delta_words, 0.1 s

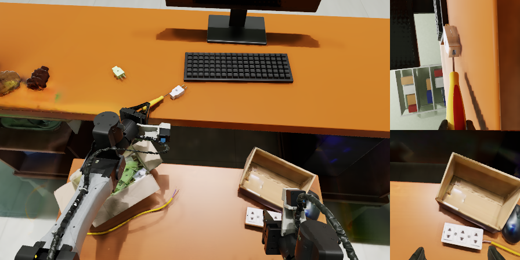R 199 620 98, 0 68 73, 100 0 0, 57. L -140 653 411, 37 28 89, -10 96 -26, 17. Camera 850, 1 89 46, 100 -1 0

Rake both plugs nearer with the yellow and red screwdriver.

R right 0 tipaway 0 open 1 L right 25 down 5 near 28 tipaway 2 ccw 11 close 17
